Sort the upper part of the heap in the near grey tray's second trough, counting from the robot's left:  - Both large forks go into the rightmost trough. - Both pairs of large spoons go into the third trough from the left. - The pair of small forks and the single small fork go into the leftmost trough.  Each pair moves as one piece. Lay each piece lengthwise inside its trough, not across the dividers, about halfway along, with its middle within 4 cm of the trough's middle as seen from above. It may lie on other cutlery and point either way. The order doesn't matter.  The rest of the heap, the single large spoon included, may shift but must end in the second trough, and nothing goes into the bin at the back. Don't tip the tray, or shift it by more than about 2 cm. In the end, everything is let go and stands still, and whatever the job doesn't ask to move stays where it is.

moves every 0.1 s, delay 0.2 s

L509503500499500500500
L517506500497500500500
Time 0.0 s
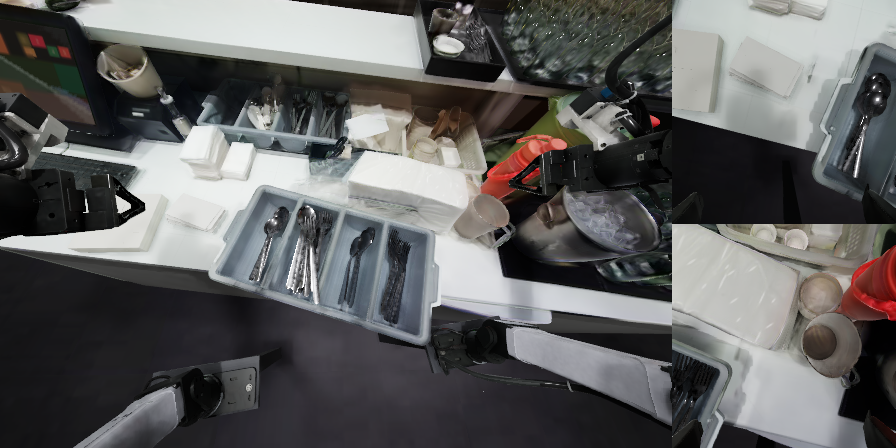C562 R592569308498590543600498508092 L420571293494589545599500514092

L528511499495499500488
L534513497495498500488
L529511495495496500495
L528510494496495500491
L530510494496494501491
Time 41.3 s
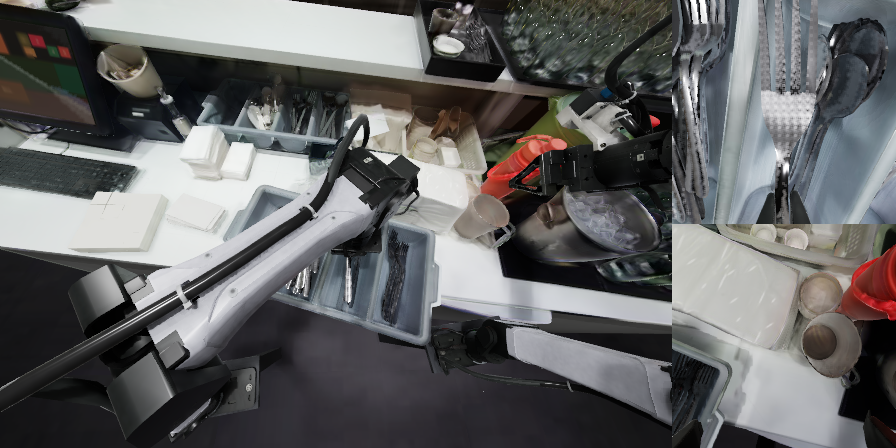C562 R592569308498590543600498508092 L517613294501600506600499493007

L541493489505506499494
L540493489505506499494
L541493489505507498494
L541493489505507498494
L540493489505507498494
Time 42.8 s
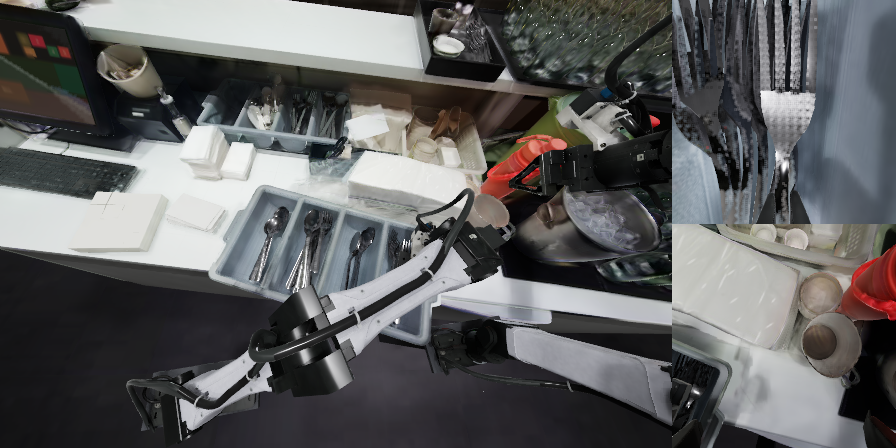C562 R592569308498590543600498508092 L553632284500599511596503473007

L499494502501501499494
L499497501
L500497499
L499500500500502501494
L499502500
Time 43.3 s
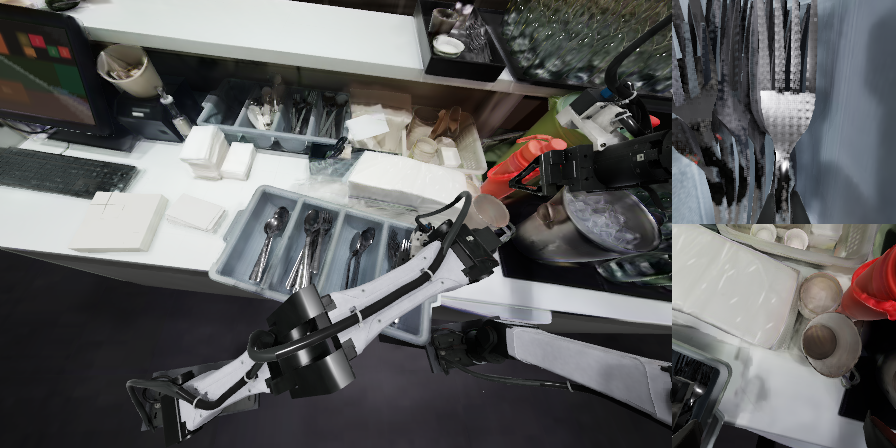C562 R592569308498590543600498508092 L553633284500599512596503473007

L499505501
L499507501499502501494
L498507500498502502514
L498506500498502502514
L499506501499502501511
hold
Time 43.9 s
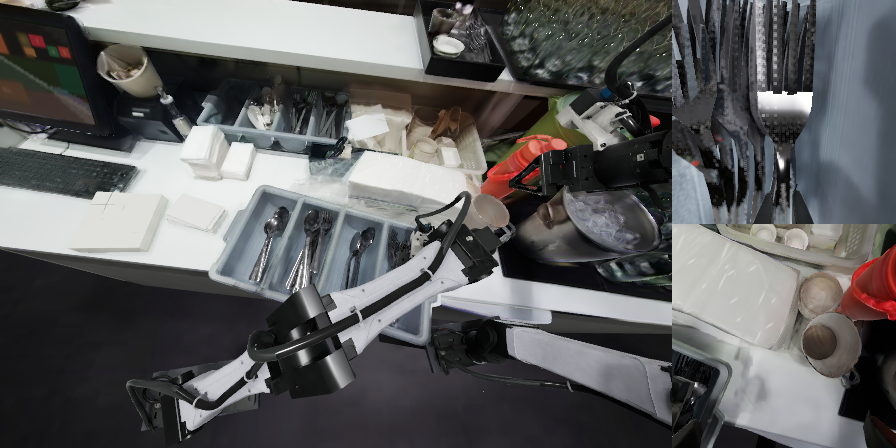C562 R592569308498590543600498508092 L553633284501599512596503473009

hold
hold
hold
hold
hold
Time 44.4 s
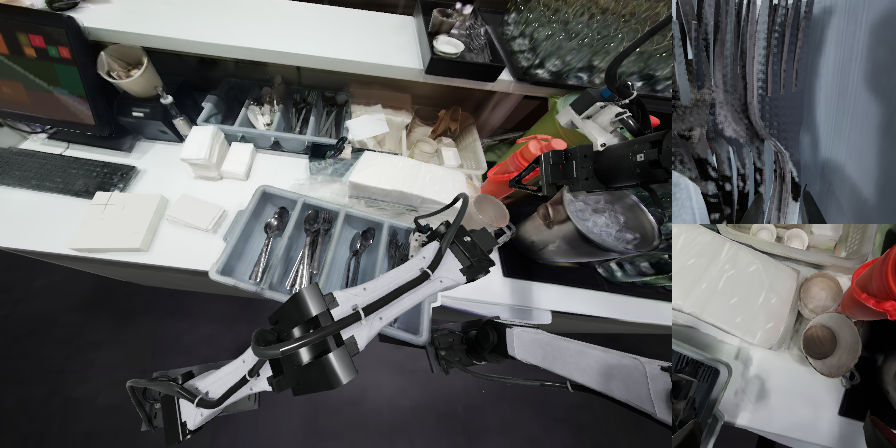C562 R592569308498590543600498508092 L553635284500599512596503473020

hold
hold
hold
hold
hold
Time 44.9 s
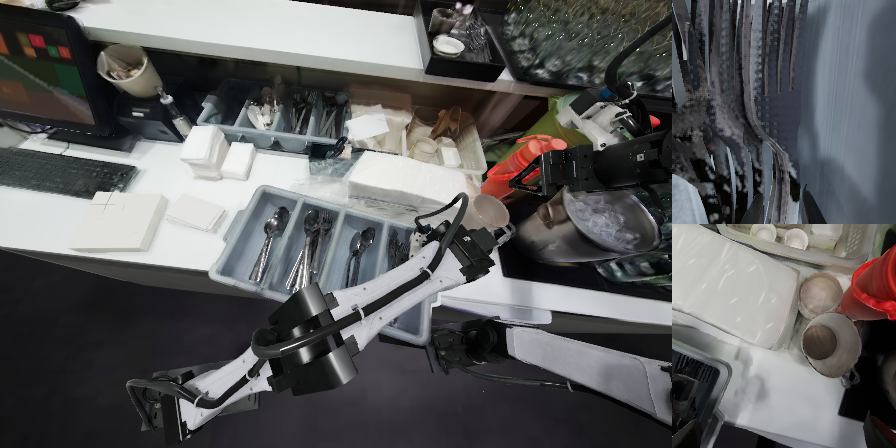C562 R592569308498590543600498508092 L553635284500599511596503471020

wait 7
L499490500
L499482500500499498500
L501464501501499495500
L504447502502499491500
L498435505503499489500
L491432506503499488500
L479444507501499490500
L471458509501499493500
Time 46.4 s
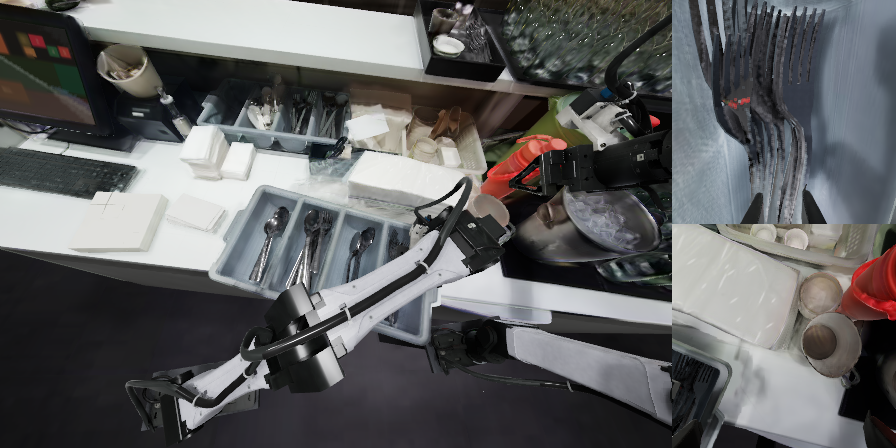C562 R592569308498590543600498508092 L549625285501599510596502473020

L470474507499499496500
L469486507
L469490506498500498500
L470487505
L471484508500500497500
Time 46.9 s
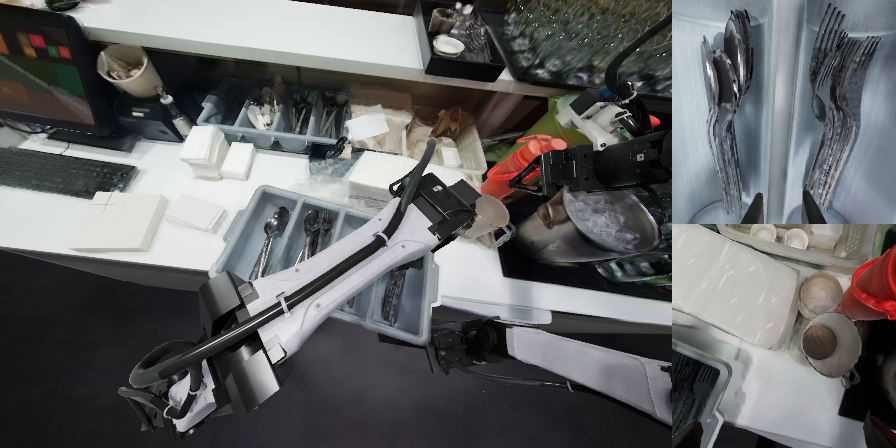C562 R592569308498590543600498508092 L534616290502600509598500479020

L470484508500501497500
L472485508500501498500
L471486509500501498500
L470487509500501498500
L471487508500501498500
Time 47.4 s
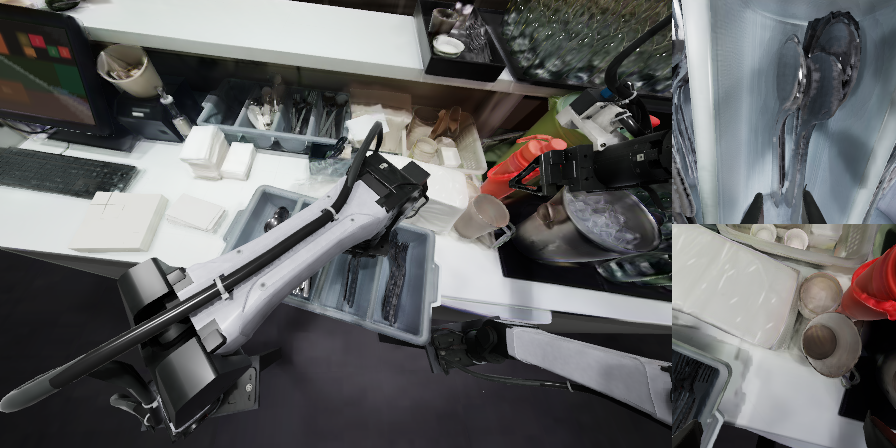C562 R592569308498590543600498508092 L518615295499600505599502483020

L471487509500501498500
L470487509500501498500
L472488508500501498500
L475490509499501498500
L481492508
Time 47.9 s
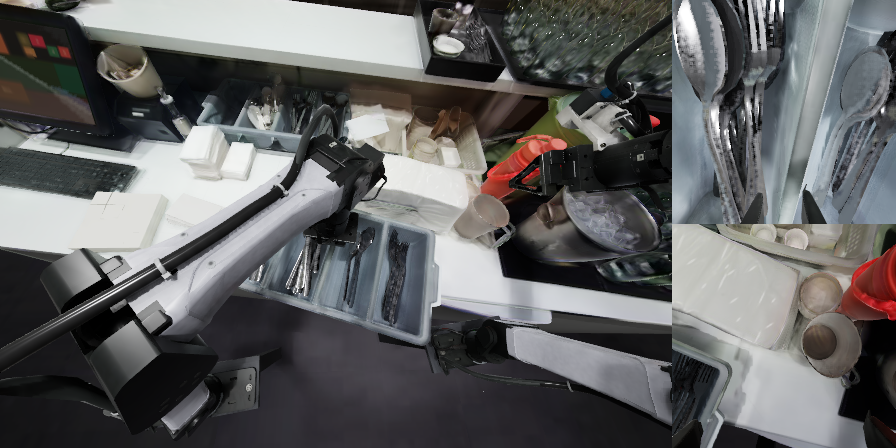C562 R592569308498590543600498508092 L502615300496600502599504487020

L485494507499502498500
L489494504499503498500
L494493503500503498500
L498496502499503498500
L501498501499502498500
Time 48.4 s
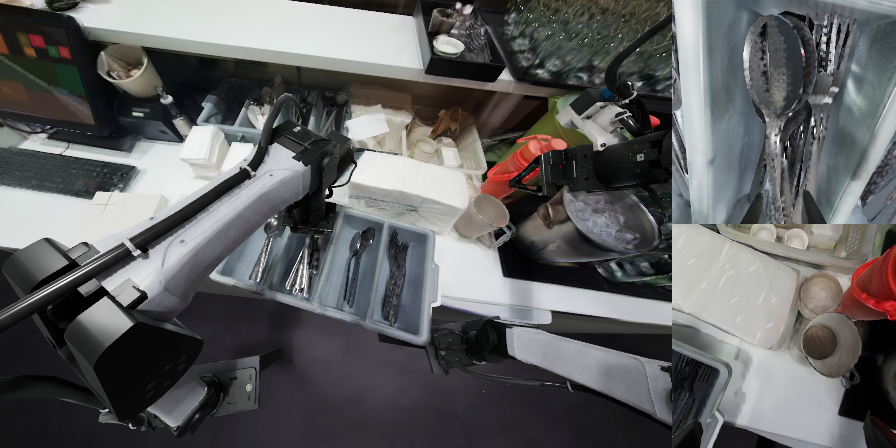C562 R592569308498590543600498508092 L492615304496600501599504489020

L502500501498502498500
L503502502497502498500
L503504503497502499500
L504506504497502499500
L506504504
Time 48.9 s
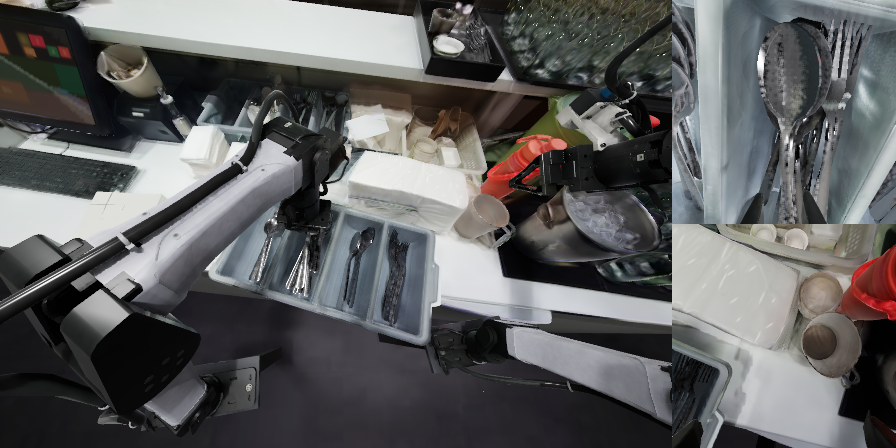C562 R592569308498590543600498508092 L490615306496600499599503488020

L507500503
L508498502
L508497502
L508497502
L508497502
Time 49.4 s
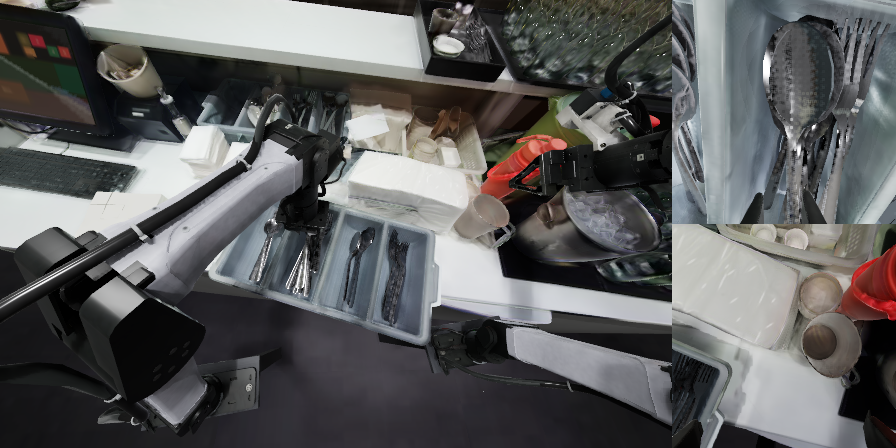C562 R592569308498590543600498508092 L489617306495600497599504488020

L508497502
L508497502
L507498502
L506499501
L504499501
L503499501
L503499501
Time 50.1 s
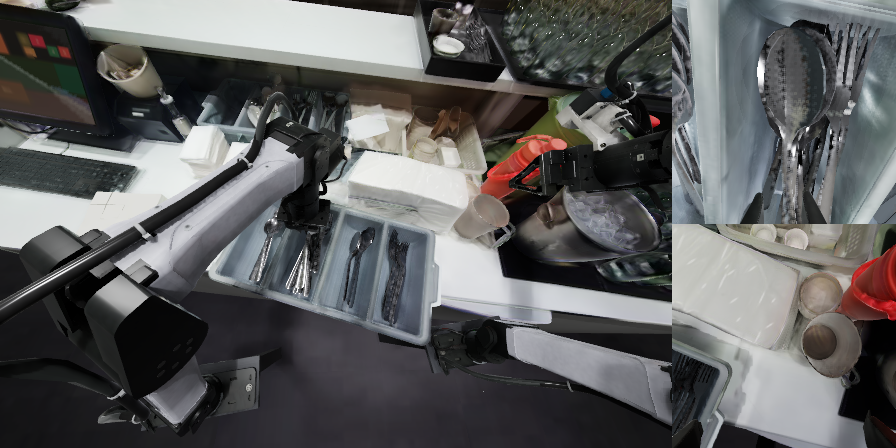C562 R592569308498590543600498508092 L490617307496600497599503487020

L503499500
L502499500
L502499500
L502499500
L502499500
L502499500
L502499500
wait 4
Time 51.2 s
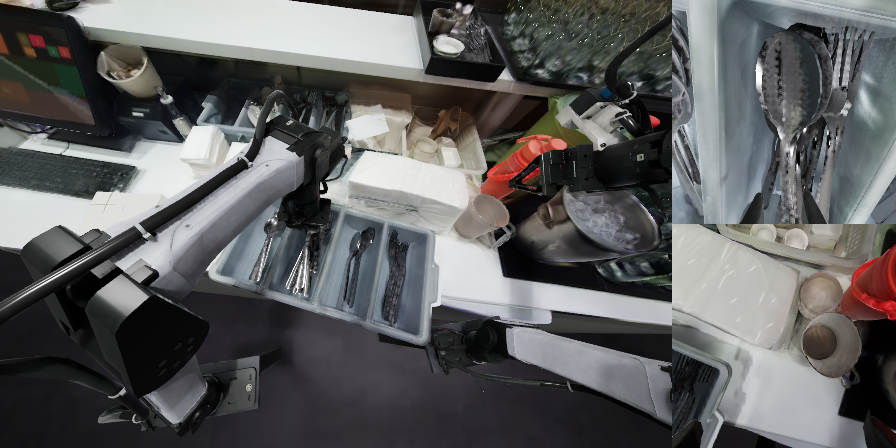C562 R592569308498590543600498508092 L490616307497600498599503487020

L501507500
L502512500
L501514498
L500518496
L500518496
L500517496
L500515495
L499516495
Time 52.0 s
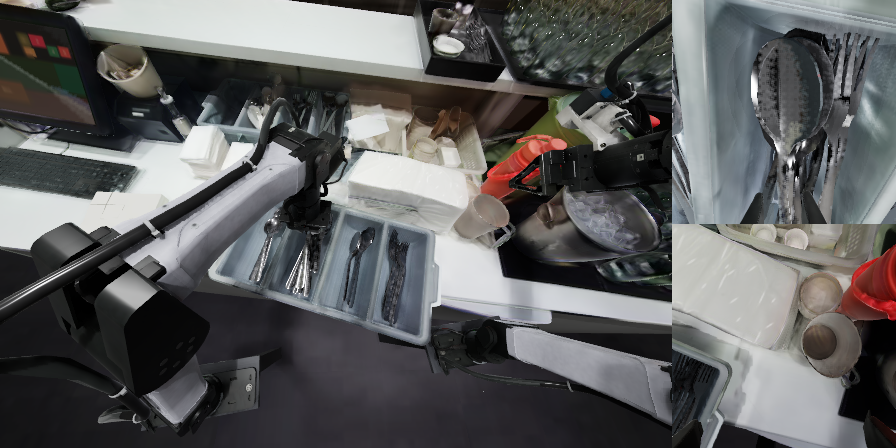C562 R592569308498590543600498508092 L491620308497600498599502487020

L499516495
L499514495
L499511495
L500509496
L500508496
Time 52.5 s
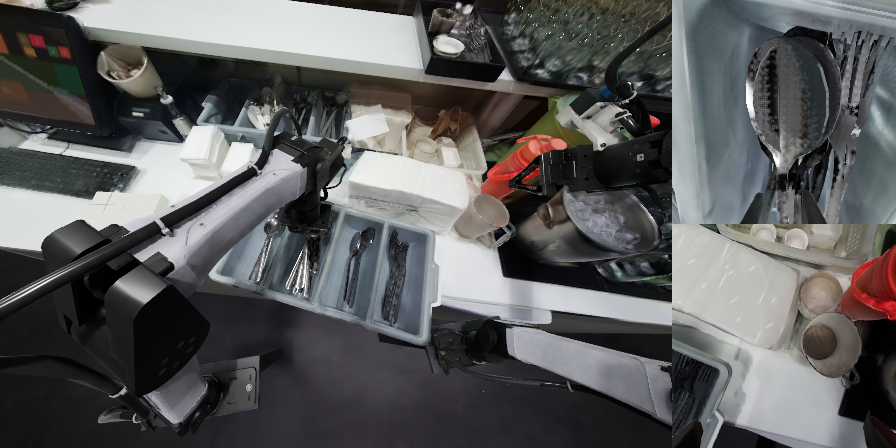C562 R592569308498590543600498508092 L491623307497600498599502487020

L500507496
L500507496
L500507496
L500507496
L500507496
L500506497
L499504498
L499502499
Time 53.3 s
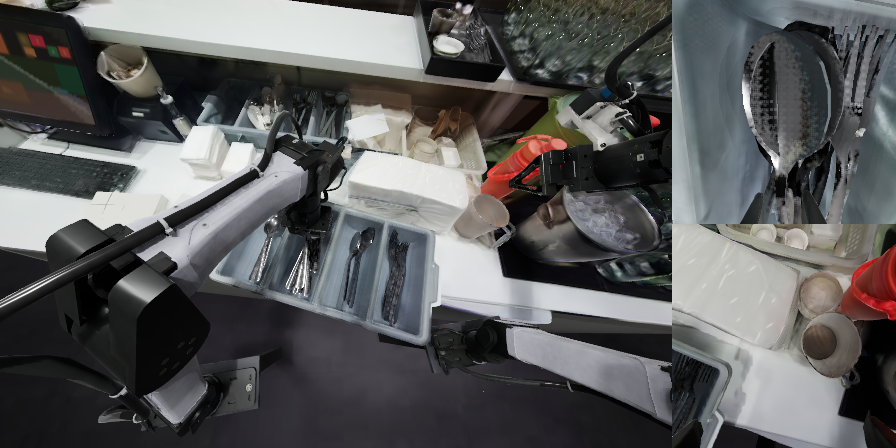C562 R592569308498590543600498508092 L491624307497600497599503487020

hold
hold
hold
hold
hold
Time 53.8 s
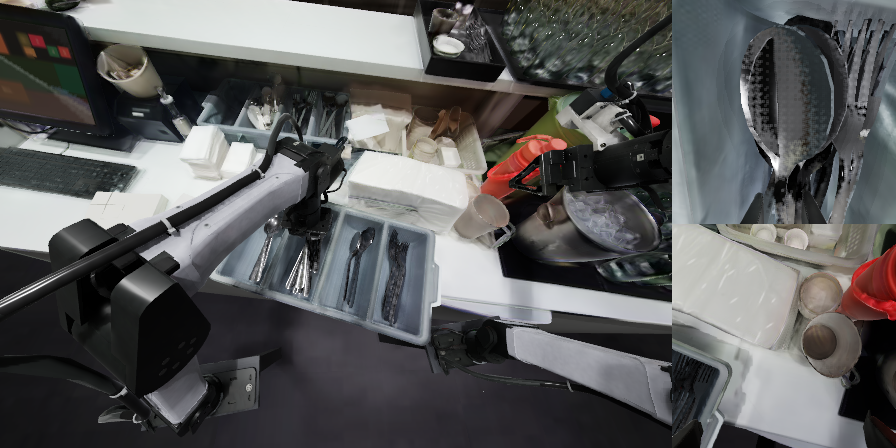C562 R592569308498590543600498508092 L491625306497600497599503486020

hold
hold
L500499500500500500480
L500499500500500500480
L500499501500500500487
L500499501500500500487
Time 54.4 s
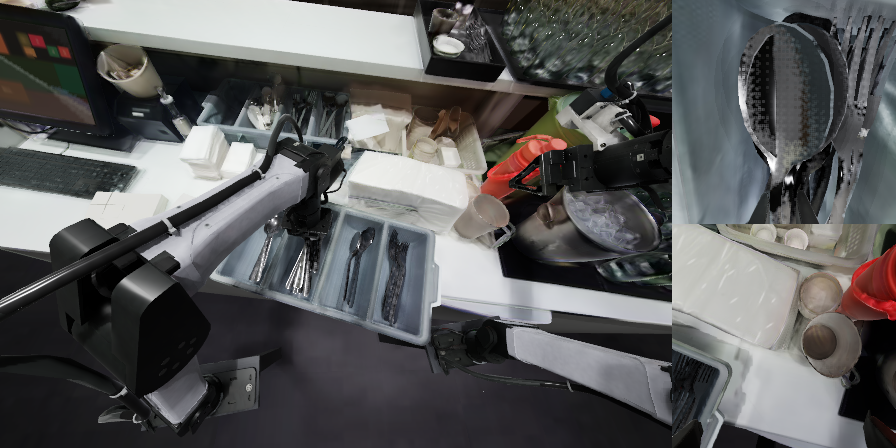C562 R592569308498590543600498508092 L491625306497600496599502487014

L500499501500500500487
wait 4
L500494501502500499490
L501489501503500498490
L501485501504500498490
L501481501505500497490
L501474502507500496490
L501468502509500495490
L502458500508500497490
L504452499505501499490
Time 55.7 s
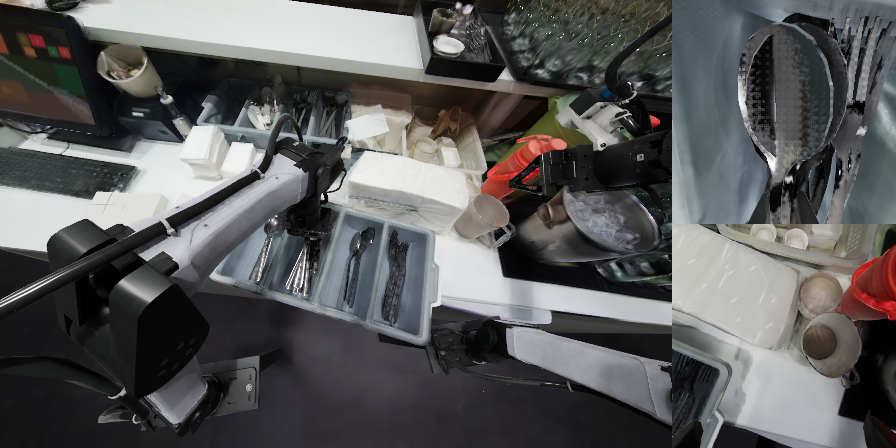C562 R592569308498590543600498508092 L491624306498600497599502487014

L518458496506503499490
L532469495509504498490
L532483490507504500490
L532489487506504501490
L532494489506503501490
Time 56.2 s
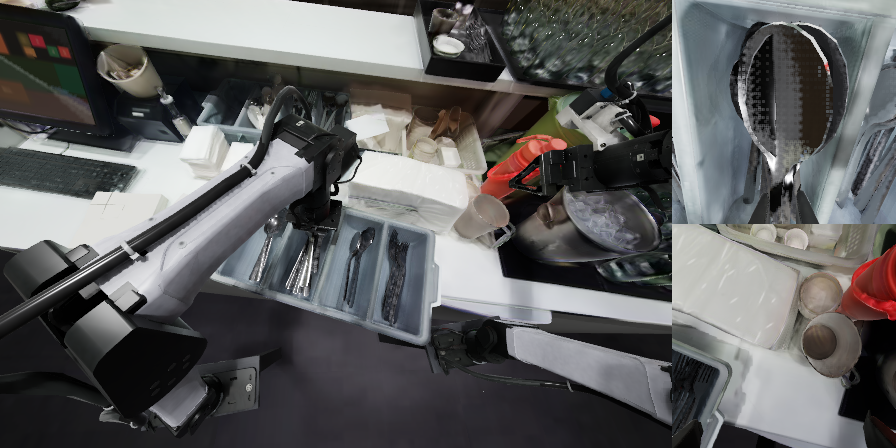C562 R592569308498590543600498508092 L498612304500600502598501481014

L534497489506503500490
L535502489508503500490
L536505491511503498490
L531507492511502499490
L514518493511500500490
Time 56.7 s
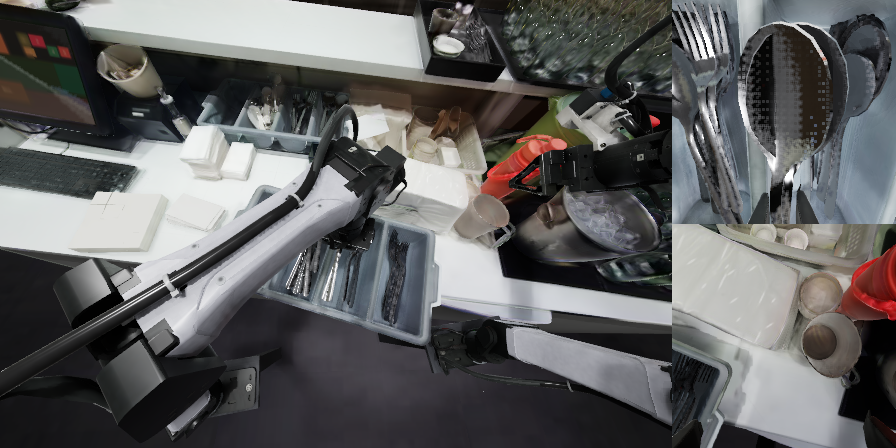C562 R592569308498590543600498508092 L514612297502600508596501473014

L502522499513498499490
L492516501512497500490
L490502502509498500490
L493494505508498498490
L495495505506498498490
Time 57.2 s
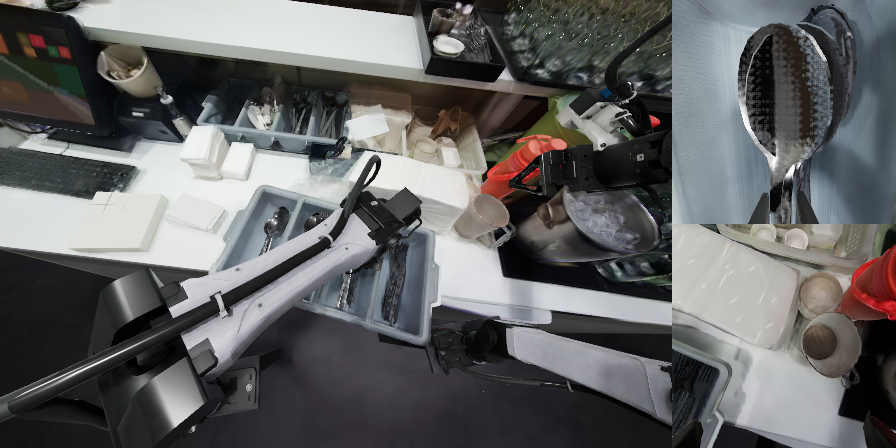C562 R592569308498590543600498508092 L521625294503598518595503470014

L494496505505499499490
L495495505504499499490
L495497504503499499490
L496498503
L496500502501500499490
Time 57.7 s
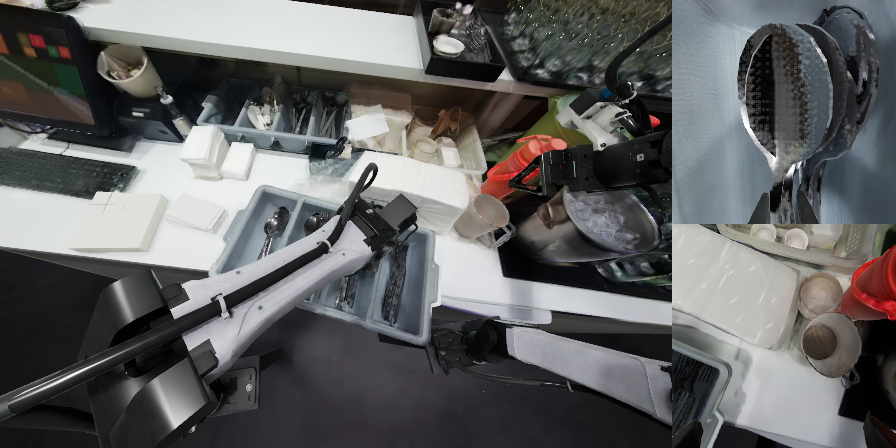C562 R592569308498590543600498508092 L520627295502598521596504471014

L497500501
L498499500500500498514
L498499500500500498513
L498498500500500499511
L498497501
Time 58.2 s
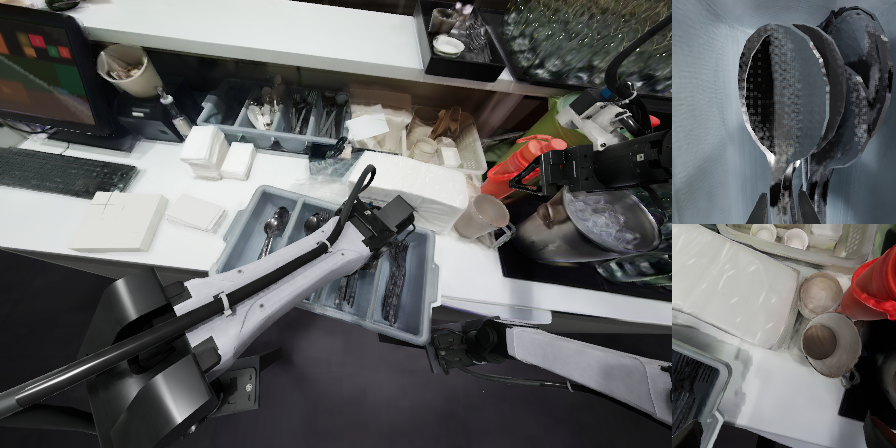C562 R592569308498590543600498508092 L519628296502598522596504471021

L498497501
L497497501
L498497501
L498497501
L497497501
L497497501
L498497501
L498497501
L497497501
L498497501
L498497501
L498497501
L497497501
L498497501
L497497501
L498497501
L498497501
L498497501
L498497501
L498497501
L498497501
L498497501
L498497501
L498497501
L498497501
L498497500
L499497500
L500496500
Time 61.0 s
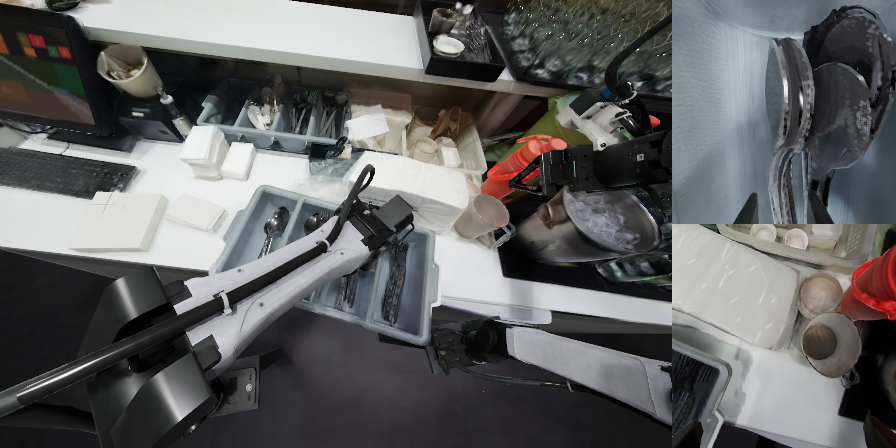C562 R592569308498590543600498508092 L519629296502598522596504472026

L500496500
L500496501
L500487500498501500500
L500478500496501500500
L499461503491500500500
L500450508489499500500
L490463512489497500500
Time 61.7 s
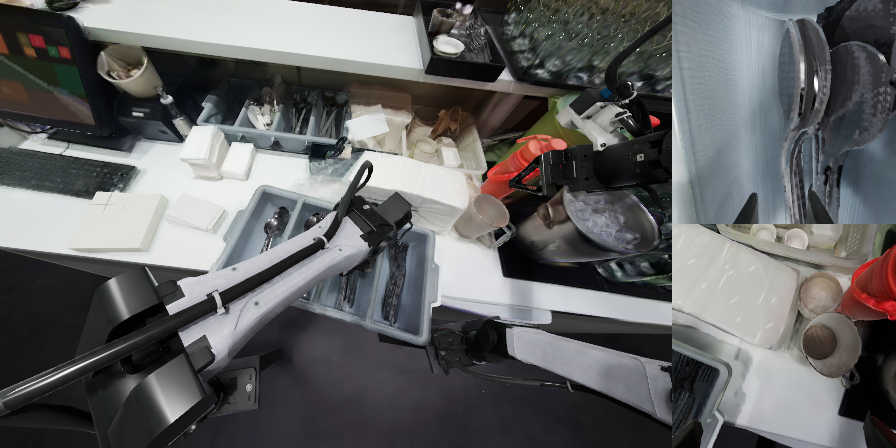C562 R592569308498590543600498508092 L516625294499599516596506472026

L480483513490495500500
L476496509490496501500
L478502510493496500493
L484506510495498499493
L484508507495498500500
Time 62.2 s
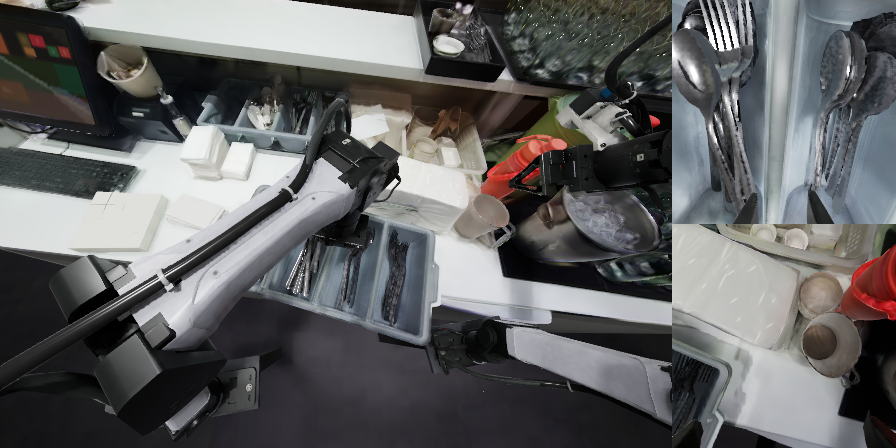C562 R592569308498590543600498508092 L508611297497600504598504478026

L484509504495499501500
L489507501496499501500
L494508501497500501500
L497509502
L498510502
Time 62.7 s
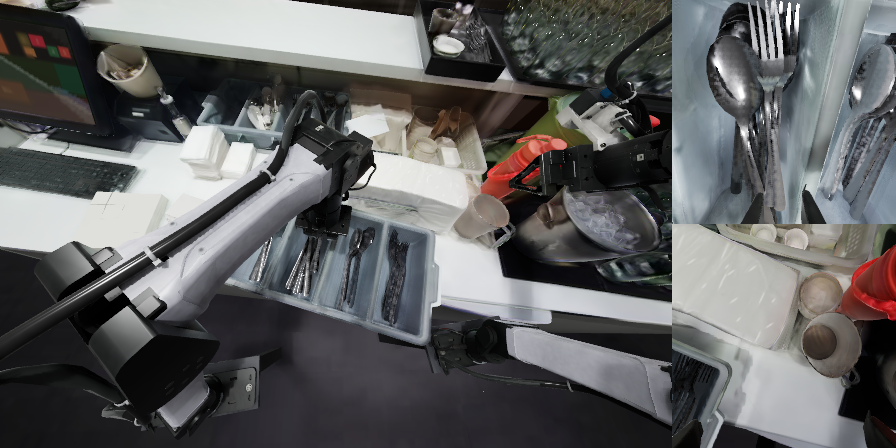C562 R592569308498590543600498508092 L500612301497600500598503483020

L498511504
L499512505
L499514506
L500513504
L501512502497500501500
